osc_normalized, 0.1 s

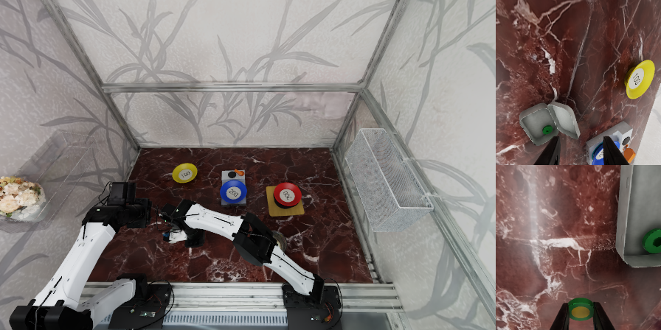R 186 120 51, -1 -2 -100, 99 11 -1, 23. L 258 302 164, 49 -1 -87, 87 -1 49, 37. Camera -107 -85 905, 63 1 -78, 1 -100 -1

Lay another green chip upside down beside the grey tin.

[-0.001, -0.002, -0.043, -0.003, 0.001, 0.000, 0.61, 0.000, 0.000, 0.000, 0.000, 0.000, 0.000, 0.19]
